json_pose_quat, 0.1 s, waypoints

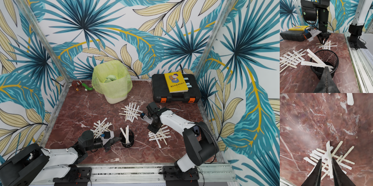R 253 -168 41, 9 9 -99, 80 -61 2, 24. L 165 45 106, 25 -94 -21, -97 -25 -3, 0. Camera -95 -62 877, 62 -2 -79, -2 -100 1
{"right": {"position": [0.253, -0.168, 0.041], "rotation": [0.020, -0.894, -0.444, -0.062], "gripper": 0.024}, "left": {"position": [0.165, 0.045, 0.106], "rotation": [0.374, 0.611, -0.483, 0.503], "gripper": 0.000}}

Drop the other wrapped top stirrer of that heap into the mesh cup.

{"right": {"position": [0.252, -0.177, 0.033], "rotation": [0.003, -0.886, -0.464, -0.014]}, "left": {"position": [0.163, 0.049, 0.093], "rotation": [0.370, 0.629, -0.484, 0.484]}}
